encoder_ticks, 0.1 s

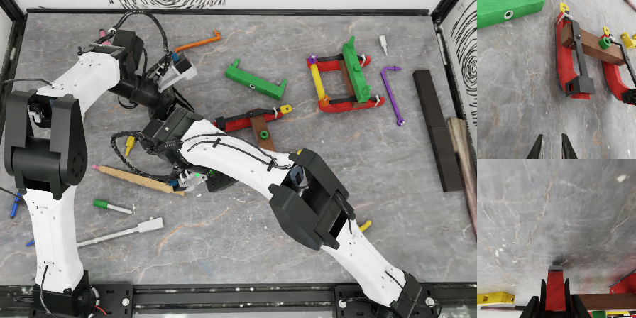R joints 56 140 120 -88 22 -47, 275 -3 52, 14 -45 -88, 96 29 1, 28. L joints -9 134 99 -54 54 52, 417 101 57, -11 -80 -59, -85 -23 47, 15. Camera -7 5 853, 36 -2 -93, -1 -100 2
2685,3643,3416,1041,2295,1515,28,1942,3570,3176,1437,2659,2640,15

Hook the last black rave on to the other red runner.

2685,3638,3414,1039,2295,1515,35,1942,3570,3176,1437,2659,2640,15
